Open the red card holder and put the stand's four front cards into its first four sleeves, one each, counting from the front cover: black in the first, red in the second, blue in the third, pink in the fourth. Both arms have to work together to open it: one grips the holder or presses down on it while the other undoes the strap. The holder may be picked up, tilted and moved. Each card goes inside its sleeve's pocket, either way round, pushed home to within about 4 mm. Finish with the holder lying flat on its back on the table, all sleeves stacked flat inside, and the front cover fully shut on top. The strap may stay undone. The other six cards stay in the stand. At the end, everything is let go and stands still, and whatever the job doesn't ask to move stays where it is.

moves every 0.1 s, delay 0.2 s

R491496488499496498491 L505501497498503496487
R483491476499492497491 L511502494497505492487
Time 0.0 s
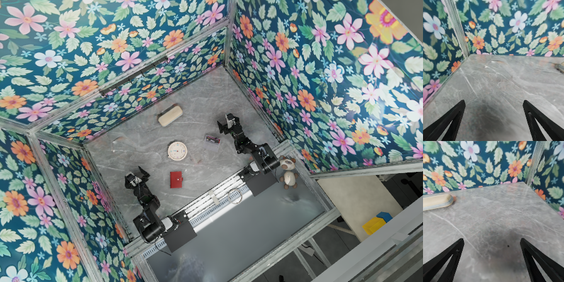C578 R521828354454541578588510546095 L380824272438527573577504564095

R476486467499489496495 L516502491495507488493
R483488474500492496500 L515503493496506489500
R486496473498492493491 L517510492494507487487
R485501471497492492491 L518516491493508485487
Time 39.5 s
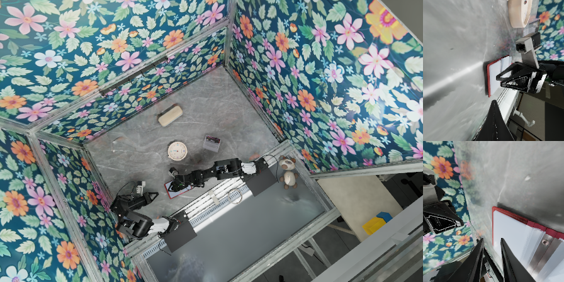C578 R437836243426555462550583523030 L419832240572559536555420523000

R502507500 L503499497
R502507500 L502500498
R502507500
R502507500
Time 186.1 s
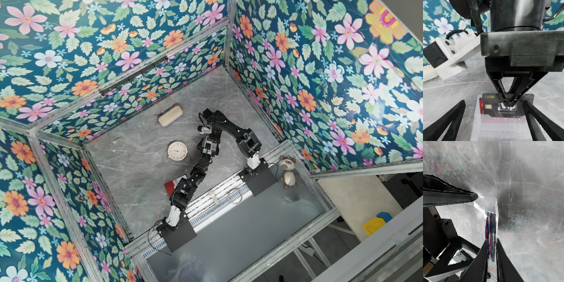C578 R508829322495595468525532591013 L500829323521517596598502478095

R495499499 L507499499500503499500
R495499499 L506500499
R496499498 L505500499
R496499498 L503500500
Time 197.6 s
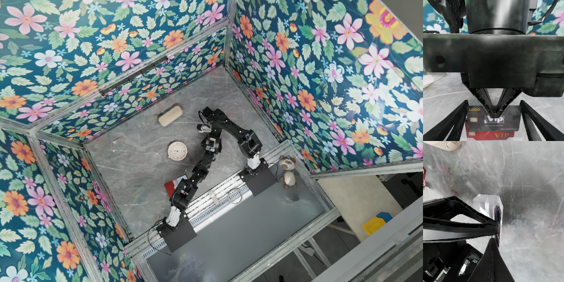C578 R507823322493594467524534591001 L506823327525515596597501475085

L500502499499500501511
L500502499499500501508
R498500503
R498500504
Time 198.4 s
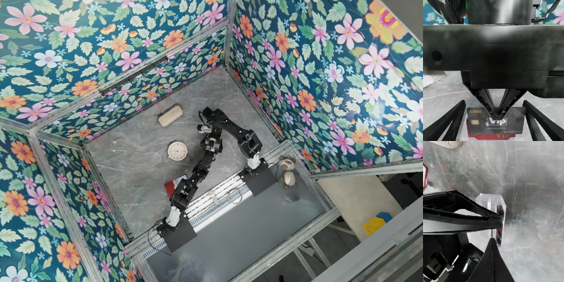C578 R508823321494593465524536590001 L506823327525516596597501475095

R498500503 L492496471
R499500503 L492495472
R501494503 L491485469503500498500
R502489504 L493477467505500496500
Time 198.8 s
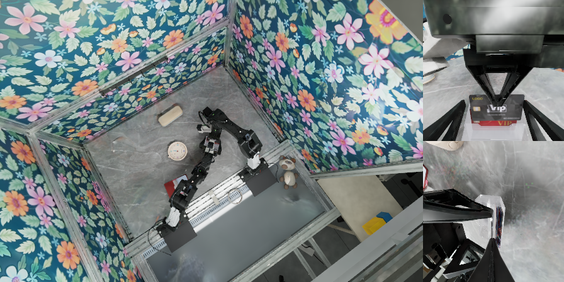C578 R507823321493594466524535591001 L504826322524520595597503475095

R502485504 L491479461504500497500
R504479501 L485480463502504499500
R507475498 L477483466500508501500
R508471496499500497500 L472489466497511503500
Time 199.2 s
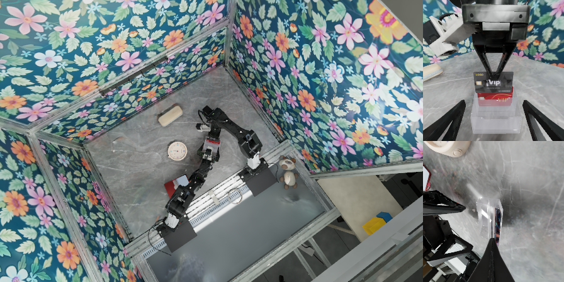C578 R506820323491594468523534591001 L501824312524521595597504474095

R501480485495504500500 L470494466494514505500
R494489473491507503500 L474501464492516507500
R487497464488510505500 L477506462490518508500
R481501458485511507500 L478511460489519508500
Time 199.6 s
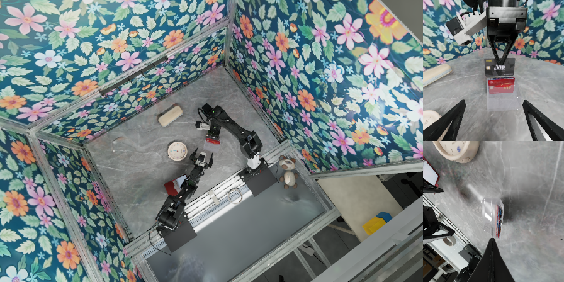C578 R505814323489594468523534591001 L490818302529523593595505469095

R475503459485513509500 L478514458488519509500
R473502461485514511500 L478516456487519509500
R471501463486515512500 L479518455486520509500
R470500464486515512500 L479519454485520509500
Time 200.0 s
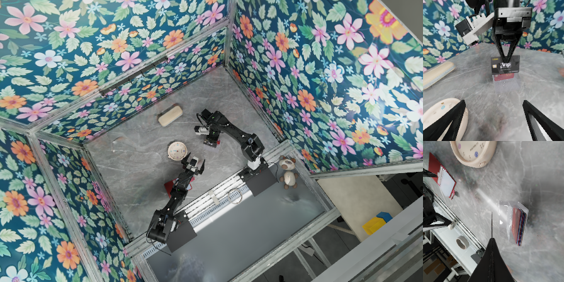C578 R501814312482589459529545585001 L479816293538531587590509457095

R468499465486515513500 L480522453484521509500
R468500465485514513500 L481524450483521509500
R468499465485514513500 L481525448483521509500
R467498466485514513500 L482522449483521508500
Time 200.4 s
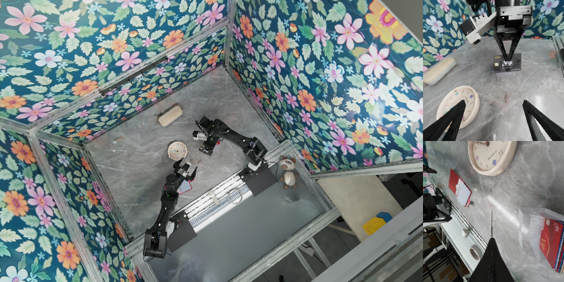C578 R495816301469582452534557575001 L468815284545542579583514446095

R466497467485515514500 L482516450484522507500
R466496467485515514500 L483511452485522506500
R465495469485515515500 L484509450485523504500
R464493469485514515500 L485509447485523503500
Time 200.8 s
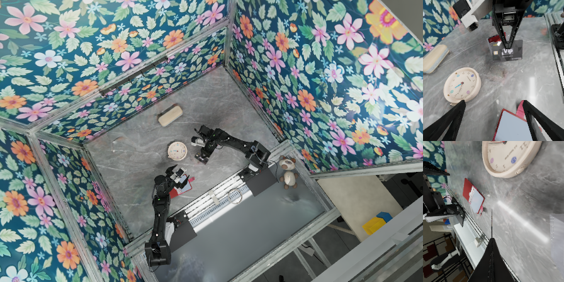C578 R489818290457573447537568563001 L457819273548556567574515435095

R463492470486514516500 L486509446485523502500
R462490471486514516500 L487509445484522502500
R462488471486514517500 L489507445484522501500
R461486473486514518500 L489504446485521500500
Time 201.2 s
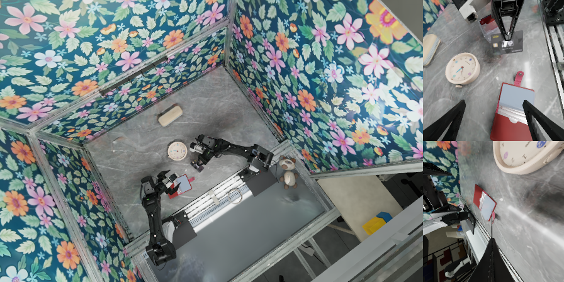C578 R482821279445562445538578550001 L445820263549568554563514424095

R461485474487515518500 L488504446485520500500
R460486474487517518500 L501508458488516498500
R458489473487518518500 L515512471490512495500
R463489479488517517500 L523512482492508494500
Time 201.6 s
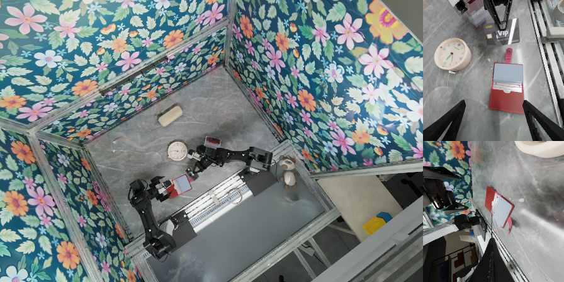C578 R475821268434549443534587535001 L436821252550577540550511414095

R462486480487519518500 L521510486493504492500
R462481481487520520500 L516508487493502492500
R465481480487518520500 L513506489494500493500
R468484487490515516500 L512505489494500493500
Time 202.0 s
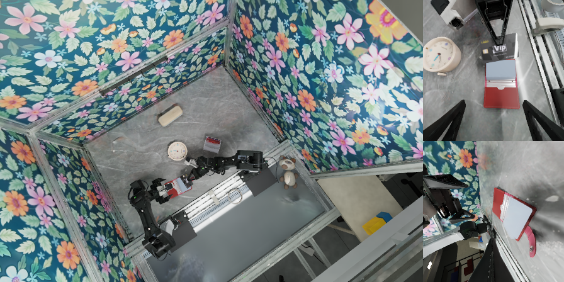C578 R466824257424538447531593521001 L438823249552578533543510410095

R470485497493512514500 L512505489493500493500
R470484502496509513500 L513505489493500493500
R476481503497507512500 L512504490494500493500
R481484500498505510500 L510502492495500494500
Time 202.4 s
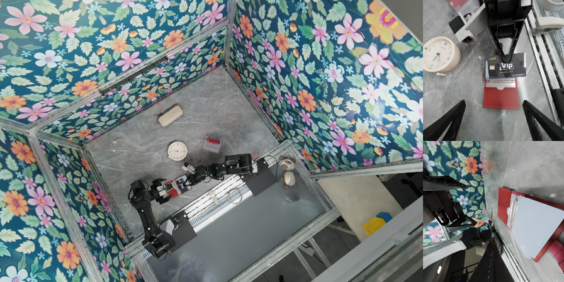C578 R460827250417529452527596512001 L438823248553578533542509410095

R484487498498504509500 L506500495497499495500
R484490497499503508500 L504498498499499496500
R484492498499503508500 L503498500
R486491498499503507500 L502498501
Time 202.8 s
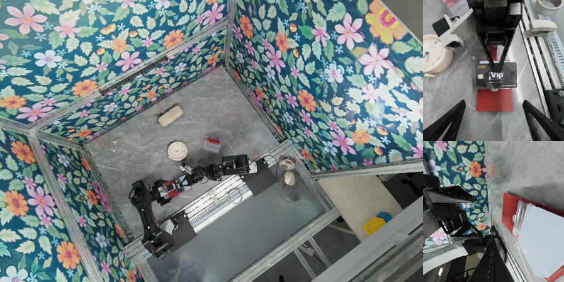C578 R455826250415526454524596510001 L440825246556578529542503409095

R485491498499503508500
R486490498498502508500
R489490499498502507500
R492489500498502507500
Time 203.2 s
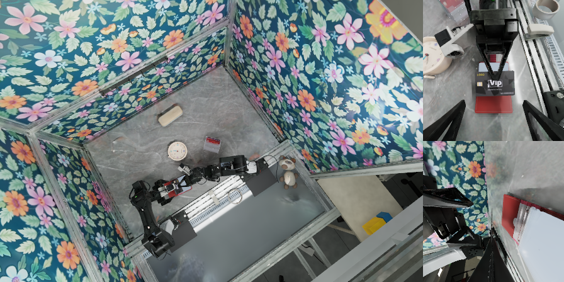C578 R453828249415526454524596510001 L441824246557577529542502410095

R493487501499502507500
R493487501499503507500
R493487501499503507500
R493487501499502507500
R494488500499502507500
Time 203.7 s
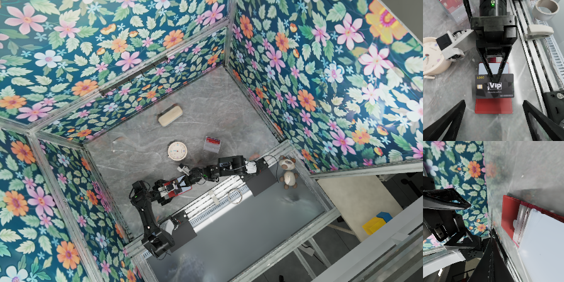C578 R452828249415526454524596510001 L441824246558576529543502410095

R495490501499501506500
R497493500499501504500
R498495500
R499497500
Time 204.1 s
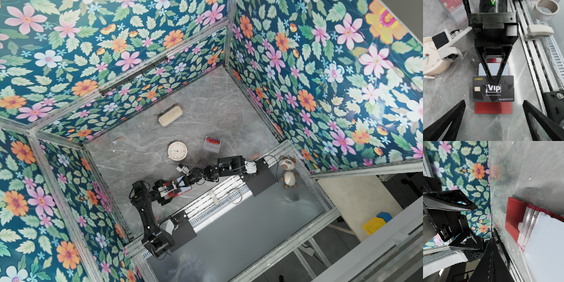C578 R451826249413522455520598509001 L441824246558576529543502410095

hold
hold
R501502500
R501502500
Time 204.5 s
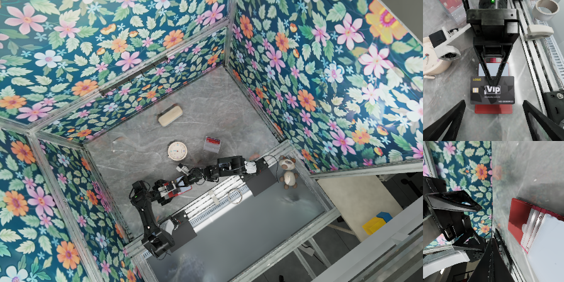C578 R450825249413520456518598508001 L441824246558576529543502410095

R501502500
hold
R501502500
hold
R501502500
L499504501
L499508502
L498510502500499500500
L497510503
L497506504
L498505504
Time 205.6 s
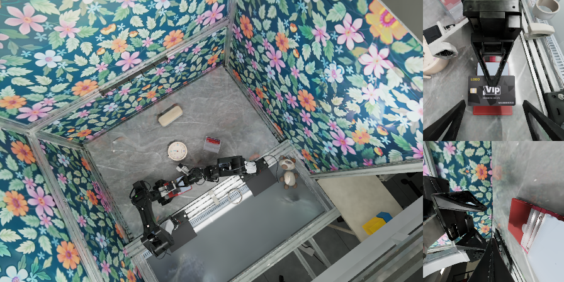C578 R450825249413520456518598508001 L441826246558576528543501410095

L499505503
L500506502
L500506502
L499504503
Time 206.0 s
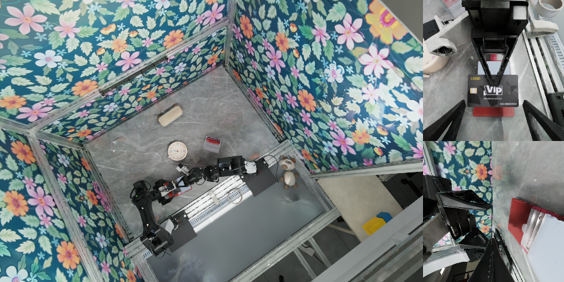C578 R450825249413520456518598508001 L441828246558576529543501410095

L499502503
L499500503
L499500502
hold
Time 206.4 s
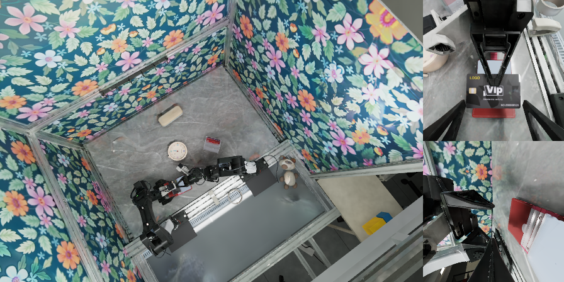C578 R450825249413520456518598508001 L441829246557576529544501410095

hold
L500499501501500501495
L500499501501500501495
L500499501500500500492
L500499500500500500492
L500499500500500500492
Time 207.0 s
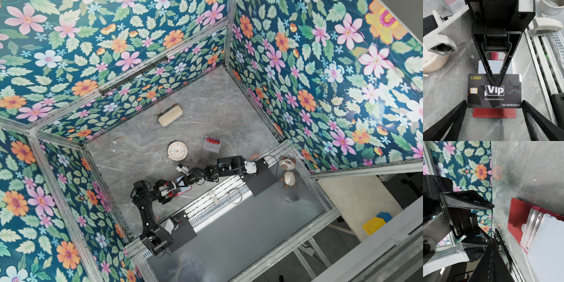C578 R450825249413520456518598508001 L441829247557576530544502410089

L500499500500500500493
L500499500500500500495
L500499500500500500495
L500499500500500500506
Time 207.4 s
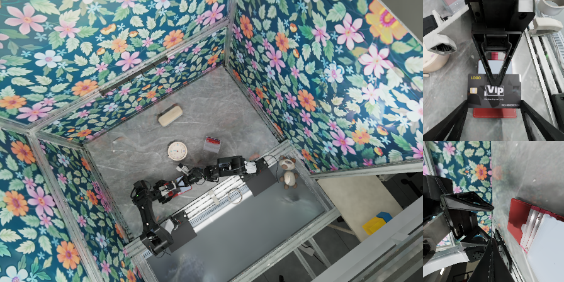C578 R450825249413520456518598508001 L441829247557576530544502410085

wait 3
R500500500500500500514
R500500500500500500514
R500500500500500500510
hold
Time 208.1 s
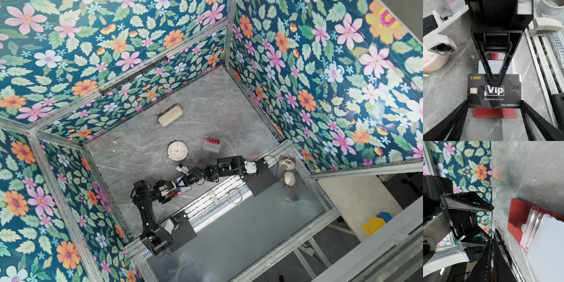C578 R450825249413520456518598508009 L441829247557576530544502410085

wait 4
R514498506
R527495512
R531490514
R526494513503499496500
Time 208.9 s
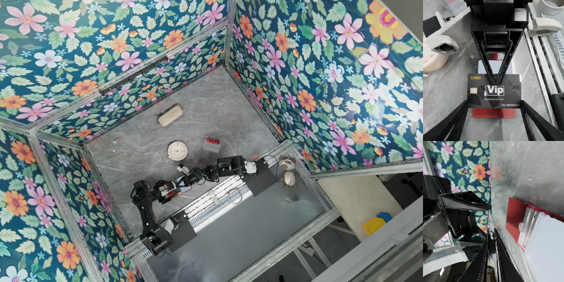C578 R452826249413521456520598509014 L441829247558576529544501410085

R517500509506499492500 L498500501
R514504505508498488495 L495506499499499503500
R515511505509498485495 L492513497498500506500
R517518507510498482495 L490519495497500509500
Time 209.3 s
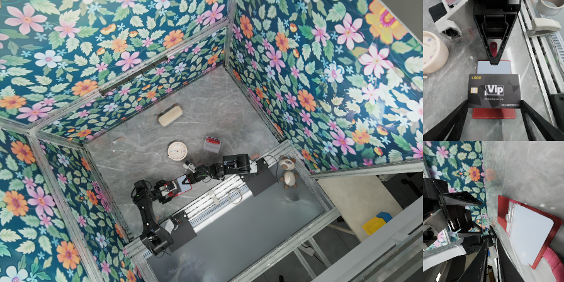C578 R460828253414529458527596511013 L441829247558576529543501410085

R518521508510499480500 L488525493495500511500
R512513507508500486500 L491522493495500509500
R508507507507500489495 L491522493495501509500
R505503507507500491495 L491521493496501509500
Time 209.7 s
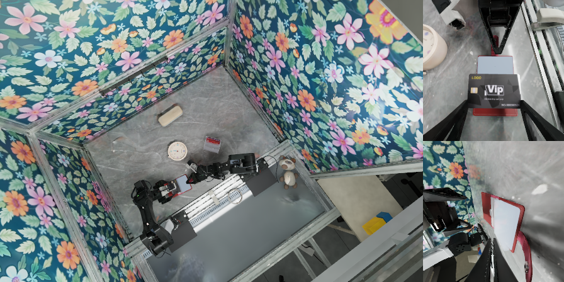C578 R465834254422548459544588519005 L439832246554580528543503410085

R503501507507500492500 L491522492495501509500
R500496506505500495500 L493519492495500507500
R498492505504500498500 L495518494498500502500
R496489504502500501506 L497519495499500498500
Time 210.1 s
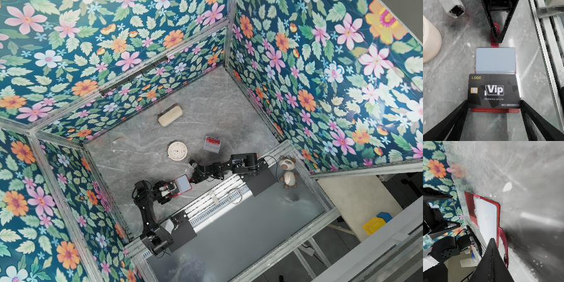C578 R468840255429560462555580524000 L437835245548583526543504410085

R494486503502500503500 L499519495500501496500
R492484503501500504500 L500517497502502494500
R491483502501501504500 L502515499504503493500
R491484502501501504500 L503514499505503492500
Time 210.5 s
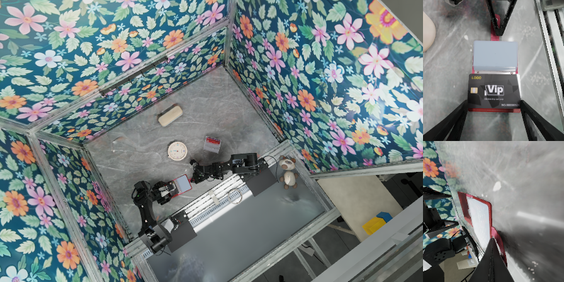C578 R470841256432563463558577526000 L436839244549583526545501410085

R494489501500500503500 L505511499504503494500
R498497500 L505508498504503496500
L505505498503502498500
L505505497
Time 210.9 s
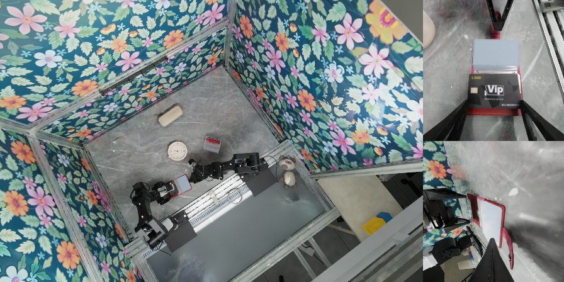C578 R467837256429561464555579526000 L435841245554580528544501410085

L505506497
L504506497
L503504498
L502503499
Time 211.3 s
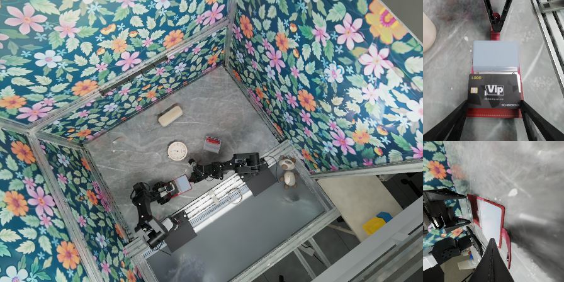C578 R467837257429561464555579526000 L436842245555579529544502410085

L501502499
hold
hold
hold
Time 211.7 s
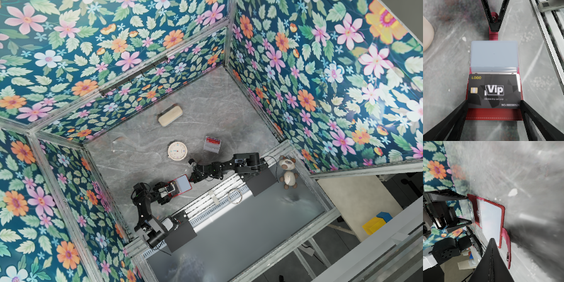C578 R467837256429561464555579526000 L437842244555578529543503410085

hold
R501507501 L500500500498500502500
R502512502 L501500501497500504500
R502515502 L501499501497499506500
R503514501 L500499500497499507500
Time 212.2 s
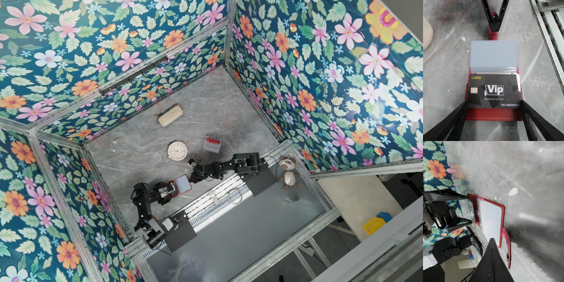C578 R467837256430561463555579526000 L437843244556578528543502410085

R504511501 L498499500495498510500
R504510500 L498501500493498512500
R503510500 L499503500494498510500
R504511500 L497504501496497508500
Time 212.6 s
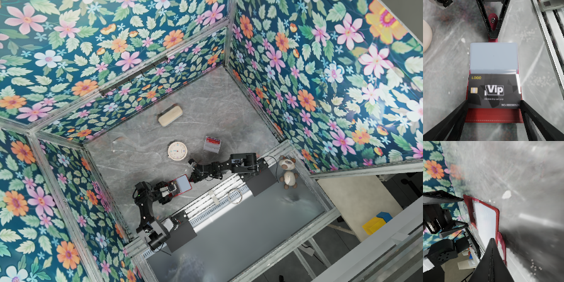C578 R467840257430561463555579526000 L438842245553581527542503409085

R504510500 L497505501497496506500
R505508500 L498505501498497505500
R505507500 L498504502499498505500
R505506500 L497503503499499505500
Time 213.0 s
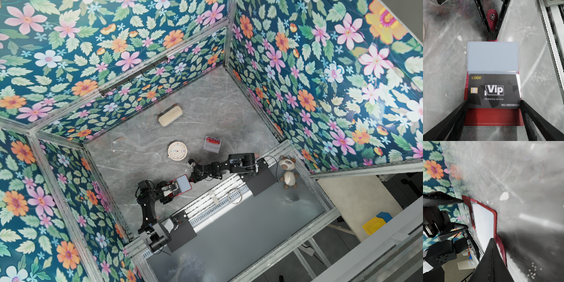C578 R467841257429560463555580526000 L439843245549584524543501410085

R505507500 L496501503499499505500
R506507500 L496501502499499505500
R505506500 L495501501499499504500
R503504500 L495501501500499504500
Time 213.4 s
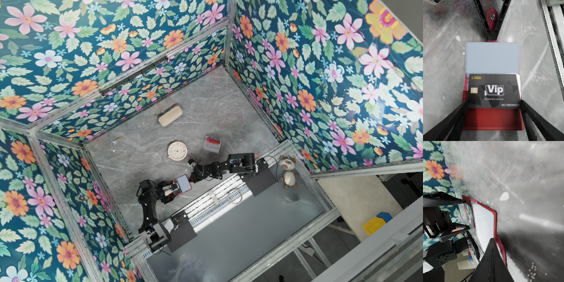C578 R467842257429560463554580526000 L440843245549584524543501410085

R501502500 L495501501500499504500
R501502500 L495500501500499504500
R501502500 L497500501
R501502500
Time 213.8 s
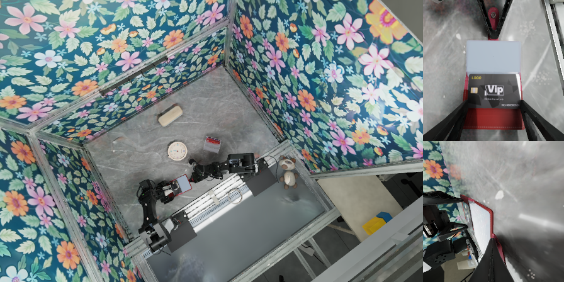C578 R467842257429560463554580526000 L440844245547585524544501410085

R501502501
R501502501
R501502501
R501502500
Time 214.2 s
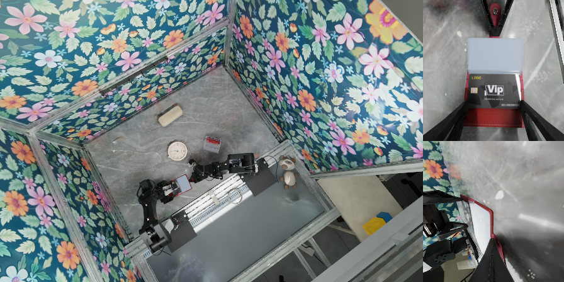C578 R467842257429560463554580526000 L439844245545586524544502410085

R501501500
R501501500
hold
L502500500501501499500
L502500500
L503500500
L503500500
L503500501
L503500501
L504500502
L504499501
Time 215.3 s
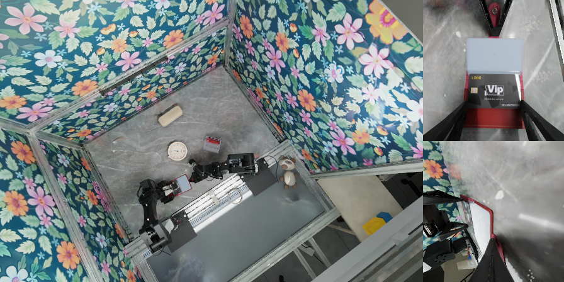C578 R467842257429560463554580526000 L439844245545586524544502410085

L504499502
L503499502
L504499502
L504500501
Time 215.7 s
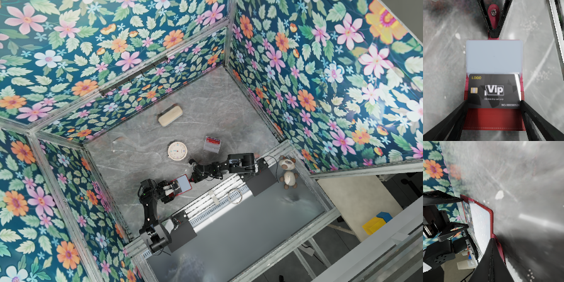C578 R467842257429560463554580526000 L440844246545586524543503410085

L504500501
L503499501501500499500
L503499502
L503500502
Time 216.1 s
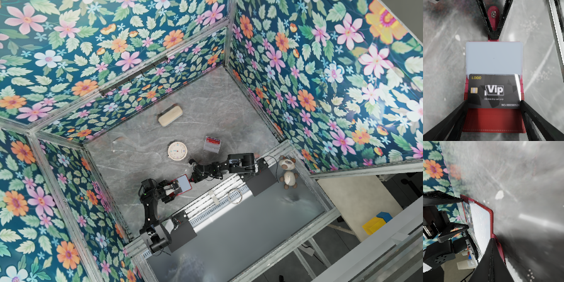C578 R467842257429560463554580526000 L441844246545586524543503410085

L503500502
L502500501
L502500501
hold
